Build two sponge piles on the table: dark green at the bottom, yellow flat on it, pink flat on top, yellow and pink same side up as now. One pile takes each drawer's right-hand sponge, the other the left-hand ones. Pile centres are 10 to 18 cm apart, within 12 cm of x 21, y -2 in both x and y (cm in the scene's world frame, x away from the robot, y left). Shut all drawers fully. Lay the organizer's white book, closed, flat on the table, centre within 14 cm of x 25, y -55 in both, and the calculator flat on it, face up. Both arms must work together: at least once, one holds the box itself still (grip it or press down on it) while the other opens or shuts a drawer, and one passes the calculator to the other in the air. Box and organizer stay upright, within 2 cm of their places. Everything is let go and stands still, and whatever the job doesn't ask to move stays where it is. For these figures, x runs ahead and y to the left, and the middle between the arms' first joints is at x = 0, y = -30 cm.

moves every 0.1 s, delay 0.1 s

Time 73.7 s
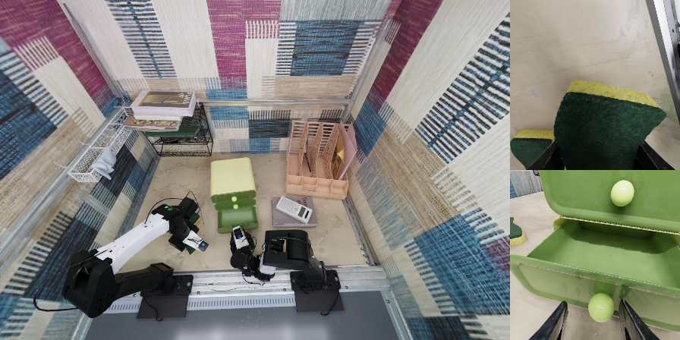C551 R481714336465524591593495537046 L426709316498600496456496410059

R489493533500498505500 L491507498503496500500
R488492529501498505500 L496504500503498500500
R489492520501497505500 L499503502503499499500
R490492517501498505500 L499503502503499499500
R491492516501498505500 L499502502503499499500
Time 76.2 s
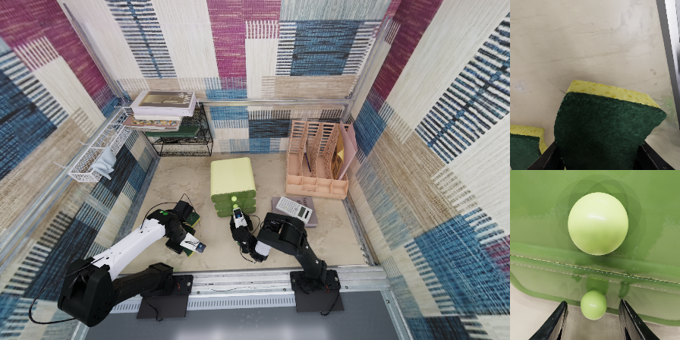C551 R479714356467524591594497534046 L423712315499600499461499408059

R499496501
R499496501
R499497501
R500497501
R500497500
R500498500
R500498500
R501498500
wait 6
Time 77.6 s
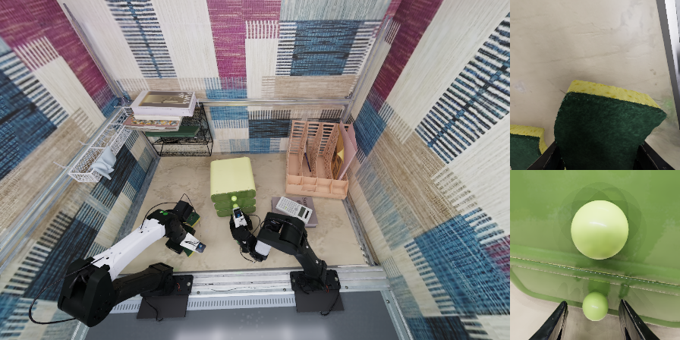C551 R478713357467524591594498535046 L423712315499600499461499408059

hold
hold
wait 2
R508503489498502495500 L502506503501500500500
R515504479495503490500 L503512507503499499500
R515491477493502490495 L503517507503499499500
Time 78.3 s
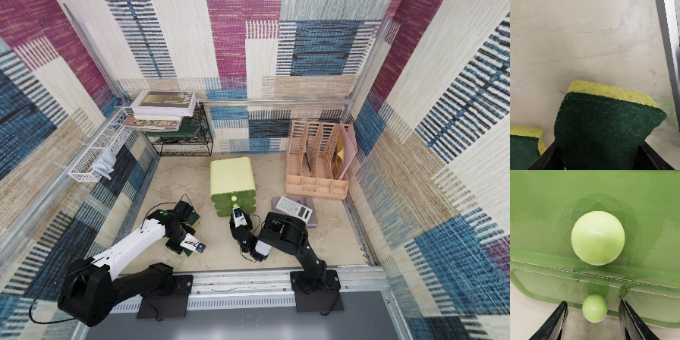C551 R479712356467524592594498534046 L423712314499600499461498408059

R510482478490500490495 L504517508503500499500
R509491486491500491500 L504512509503500499500
R507495492489499490494 L504510509503500499500
R504501494488498489495 L503510507503500499500
R502500495489498489500 L502510506
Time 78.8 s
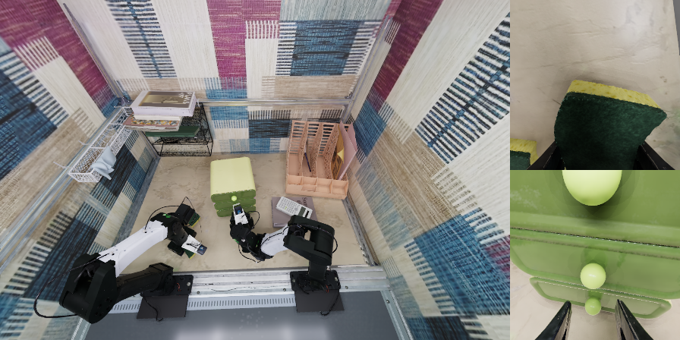C551 R480699352468529590594498534038 L423718315499600499461499408059

R498498499492498494500 L502509504501500500500
R498504503495498496500 L502507504
R498509505496498497500 L502507503
R496507505497498498500 L501506502500500500500
R494504503498498499500 L502505502
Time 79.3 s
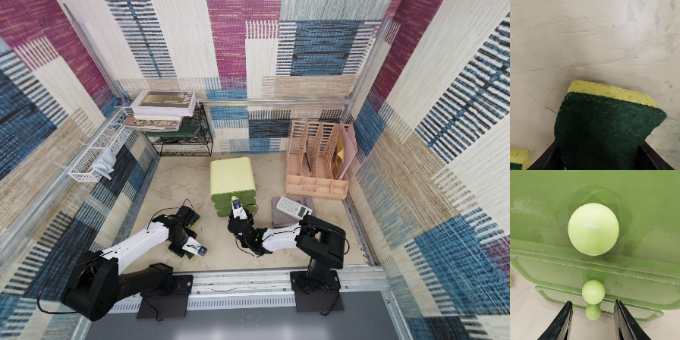C551 R480694354468534588594499535037 L423721314499600499461498408059

R494505504 L502503503
R496507505499499498500 L502502503
R497508507 L502502504
R497508507499500497500 L502502504
R496510504499500497500 L502502504
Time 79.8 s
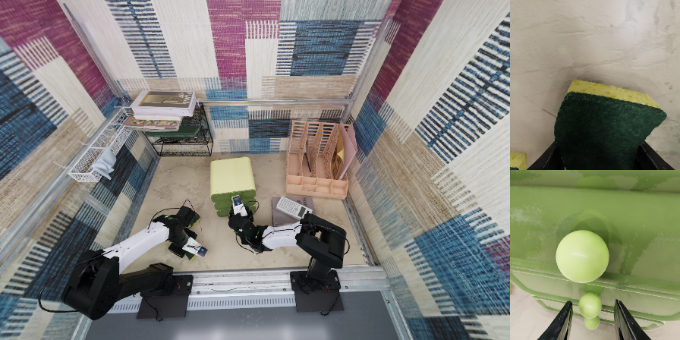C551 R480692357468533589594500534037 L423721314498600498461498408059

R495511501498499497500 L502501503
R495513499498499496500 L501501502
R496513499498499496500
R496513498498499496500
R497514498498499496500
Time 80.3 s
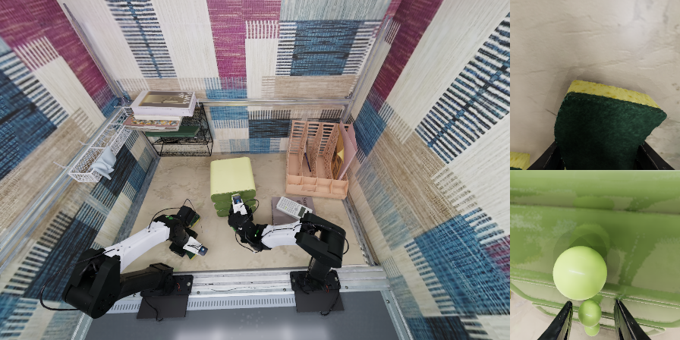C551 R479692358468532589594501533037 L423722315499600499461499408059

R498512498498499497500
R499509499498499497500
R499507498498499498500
R499503499
hold
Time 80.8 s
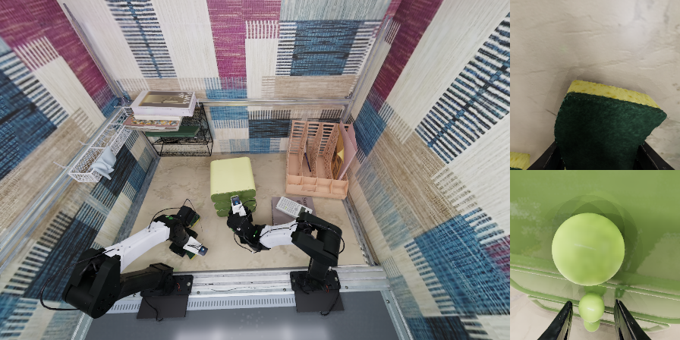C551 R479695357469535588594498534037 L423722315499600499461499408059

hold
hold
hold
hold
R500499500501500501495 L500500499500500500524
R500499500501500501495 L500500499500500500524
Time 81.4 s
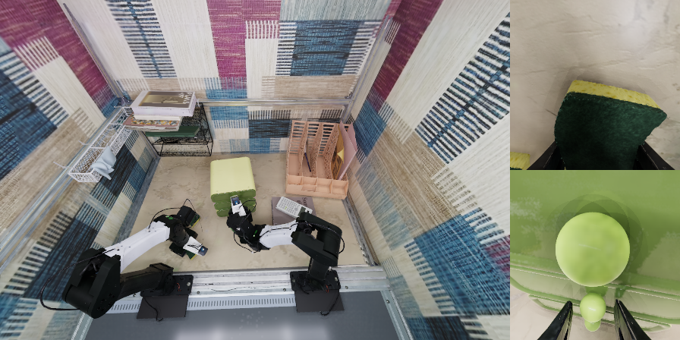C551 R479695357469535588594498534036 L423722315499600499461499408063

R500499500501500501494 L500500500500500500514
R500499500500500501494
R501499500500500500494
R501500500500500500494
R501500499500500500494
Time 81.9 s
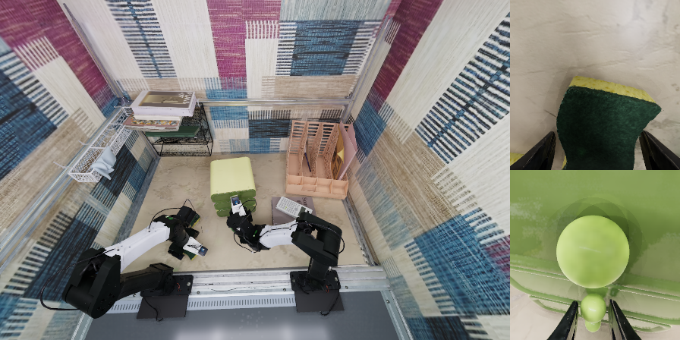C551 R478695357468535588594498534025 L423722314499600499461498408082

R501500500500500500494
R501500500500500500494
R501500500500500500495
R501500500500500500507
R507500491500503500500 L501487500
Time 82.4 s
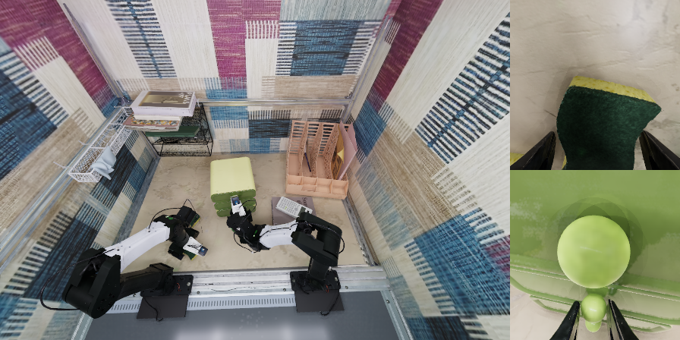C551 R478695357468535588594498534023 L423722314499600499461498408082

R513501483501506499500 L501475500
R519502470501507499500 L500475501
R521502462501507499500 L500482500
R520502472501507499500 L498493496
R519502472501507498500 L497487491496501502500
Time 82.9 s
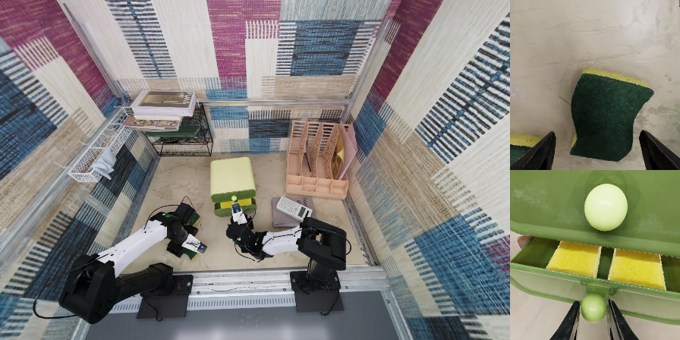C551 R480695348468535588594498535023 L423716315499600500461500408082

R519502469501507498500 L496478490495502503500
R520502464501507498500 L500472496498505503500
R520501464501506498500 L504471500500508502500
R519501468501506498500 L508473502501513503500
R518501470501505498500 L509475504501516503500
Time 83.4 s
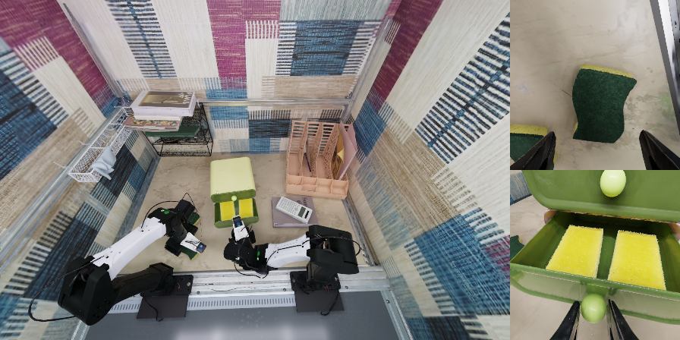C551 R482695333469535588594498534023 L424709315497600499457498410082

R517500473502505499500 L512474505501518503500
R515500475502504499500 L513474505500519503500
R513499479501504499500 L515472506500520503500
R512499481501504499500 L515471507500520503500
R507498483501502499500 L516470508500520502500
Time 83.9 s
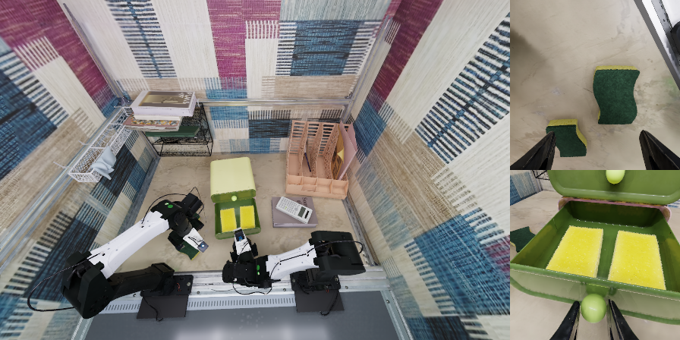C551 R484695321468535588594499535023 L431699319496600503439500421082

R503498484501501499500 L516470508499520502500
R502498490 L518470509499519502500
R501497495 L520471510500519502500
R500497498502501499523 L522476509500518502500
R500497499502501499523 L524481508500517502500
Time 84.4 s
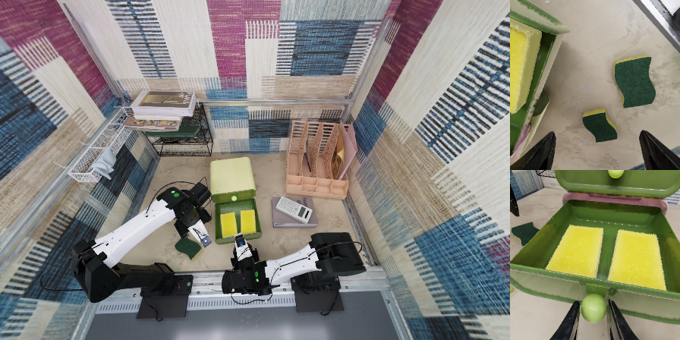C551 R485695317468536588594499535028 L440688325497600506423501437082

R500498499502501499514 L525487506500516503500
R501498499 L527491506500515503500
R510495493503503498500 L526494505500514502500
R520492488504505498500 L526495504500514502500
R516494482505505500500 L524496503500513502500
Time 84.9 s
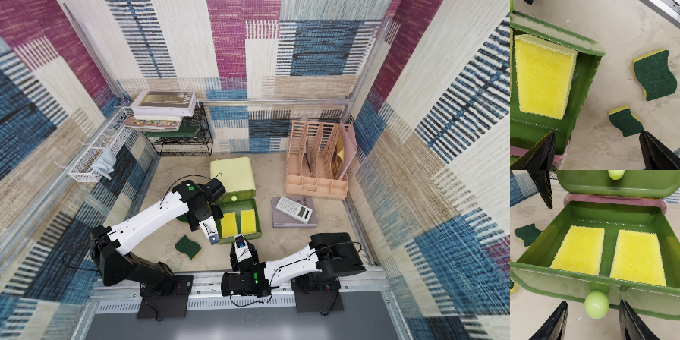C551 R485694315468535588594500534046 L451684329497600507412501452082

R511500482506504502500 L523496502500513502500
R507507484507503501500 L521497501500512502500
R505510486507502501500 L520497501500511501500
R503509488506502501500 L519497500500511501500
R501507490506501501500 L518497500500510501500
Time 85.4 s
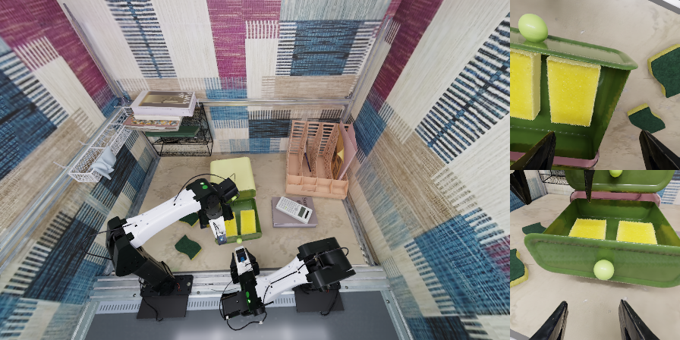C551 R486696306468531590594501533046 L461684330497600508407500465082

R501506491505500499500 L516498499500510501500
R501505493505500498500 L513498499500508502500
R501503495505500497500 L509498500500507502500
R502501499504500497500 L509498500500506501500
R504499502504500497500 L508498500500506501500
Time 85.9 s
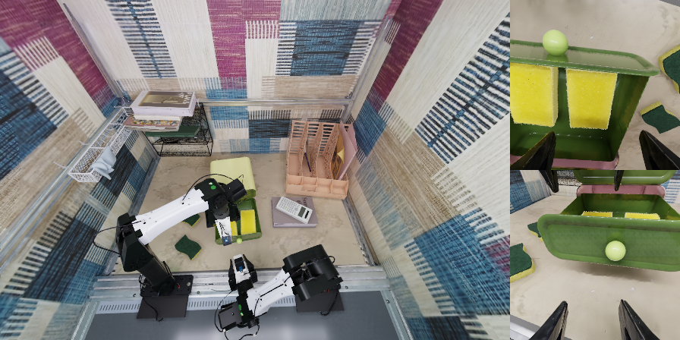C551 R484699301468528590594502533046 L467684330498600508404500472082

R505498503504500497500 L508498499500506501500
R505498503504500497500 L509498499500506501500
R505498503504500496500 L509498500500506501500
R505498503504500496500 L507498500500505501500
R504499502503500496500 L504498500500504502500
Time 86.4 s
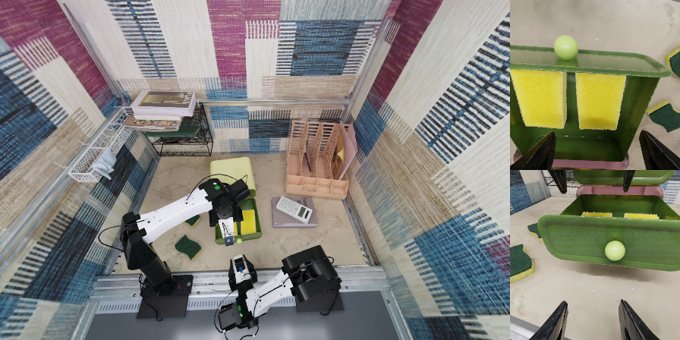C551 R484699301468527591594502533046 L471684330498600508403500477082

R503500502502500497500 L501498499500503502500
L500498499500503501500
hold
hold
hold
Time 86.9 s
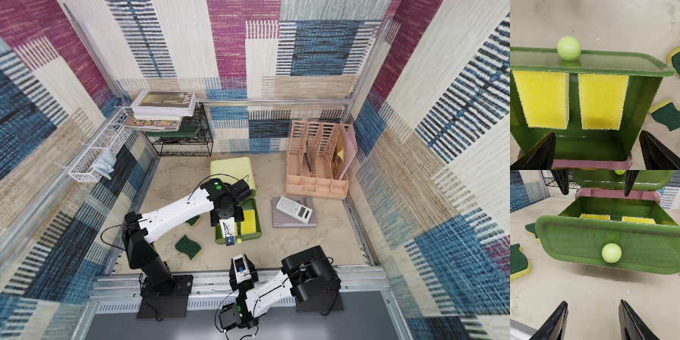C551 R485699302469526591594499533046 L471684330498600509402500478082

hold
hold
hold
hold
hold
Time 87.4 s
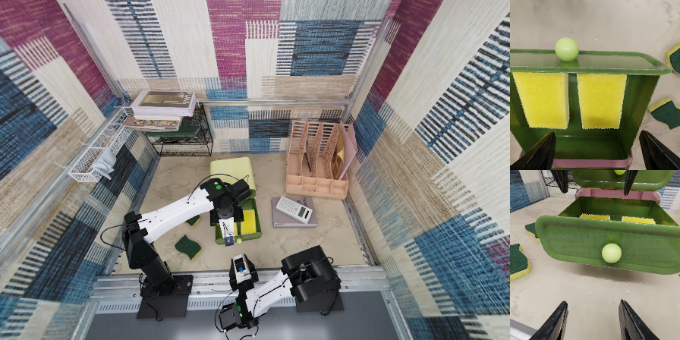C551 R485699302469526591594499533046 L471683330498600509402499480082

L503505501499499499500
L504509502499499497500
L504518502499498497500
L502527502499498497500
L501529500498498498500
L502525500499498497500
L502518501500498496500
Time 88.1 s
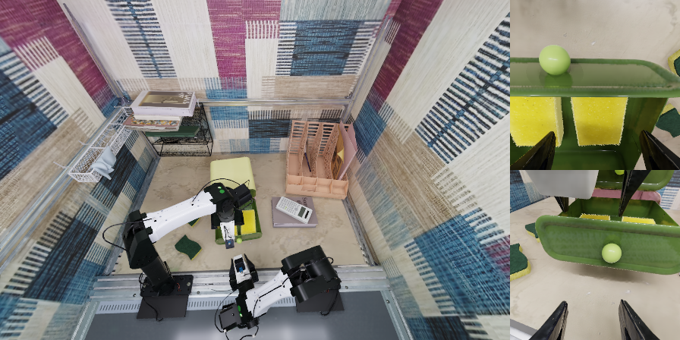C551 R485699302469526591594498533046 L471691329495600507402497480082

L500514501499498497500
L501511501500498496500
L502509502500498496500
L502512501500498496500
L502513502500498496500
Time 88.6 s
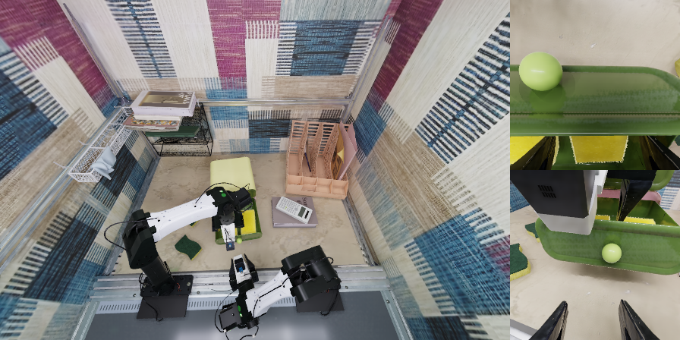C551 R485699302469526591594498533046 L470696329495600507402497480082

L503515501500499497500
L504514501499499497500
L503513500
L502513499498499499500
L501512498
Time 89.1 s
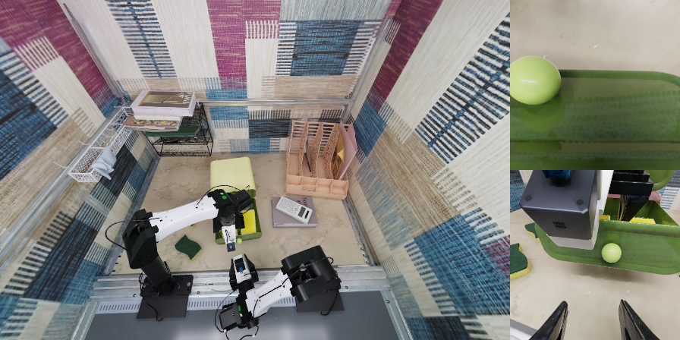C551 R485699302469526591594498533046 L471699330496600507402498480082

L501509499
L501506499498499498495
L501505498498499498495
L501505498498499498493
L501506498498499498493
